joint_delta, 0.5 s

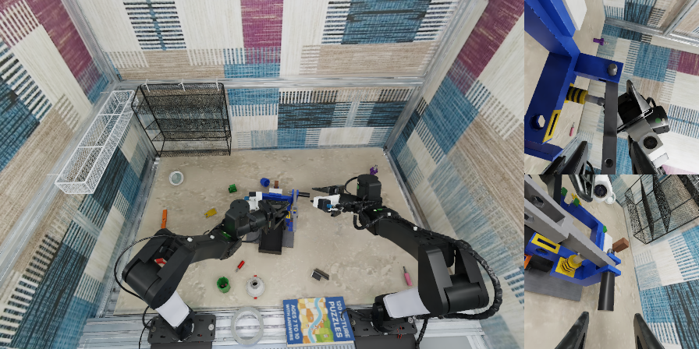R joints 7 84 43 11 -47 -72, 366 -136 177, 50 80 -34, 69 -13 71, 39. L joints -37 95 39 47 26 -95, 315 -29 180, 44 -89 -15, 22 -6 97, 37. Camera -112 48 915, 62 0 -79, -3 -100 -2

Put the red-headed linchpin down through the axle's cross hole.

R494483483496494499500 L500500500500500500501
